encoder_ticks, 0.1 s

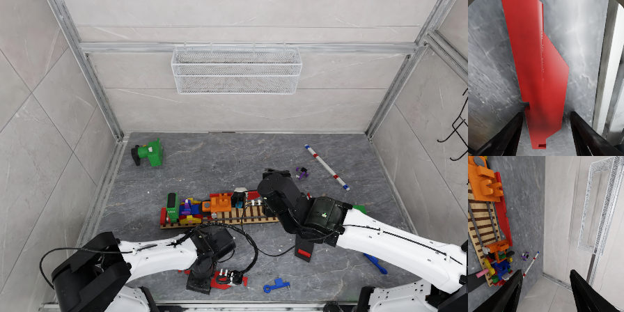R joints 59 79 70 -30 40 -59, 287 -35 286, 86 17 -49, 49 4 87, 64. L joints -54 81 34 -43 -2 47, 116 148 15, 1 0 -100, -98 20 -1, 65. Camera -120 65 888, 64 -1 -77, 0 -100 1
2725,2948,2840,1705,2507,1378,64,1432,2972,2437,1558,2030,2585,65

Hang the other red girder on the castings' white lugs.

2725,2948,2840,1705,2507,1378,65,1436,2971,2433,1571,2033,2583,66
